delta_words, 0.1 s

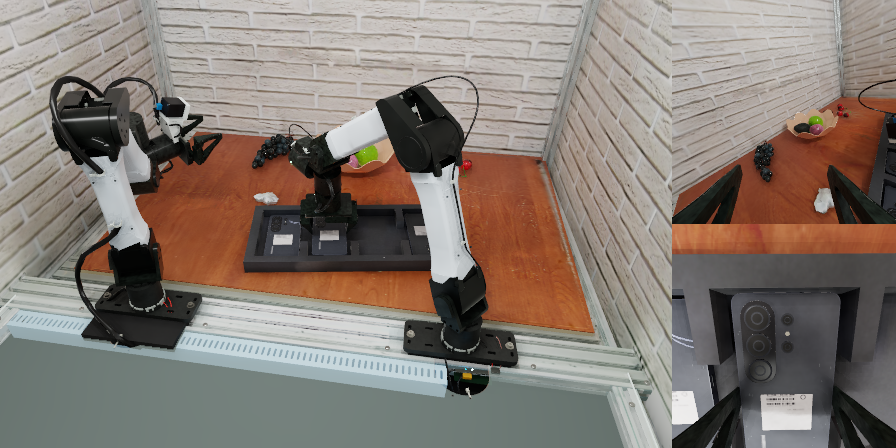R -16 667 891, 1 97 24, 100 -1 1, 78. L -298 474 1022, 73 -10 68, 68 24 -70, 76. Camera 701, 0 59 81, 100 0 0

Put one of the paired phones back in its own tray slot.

R right 1 up 4 tipaway 0 close 41 L right 0 tipaway 0 open 1
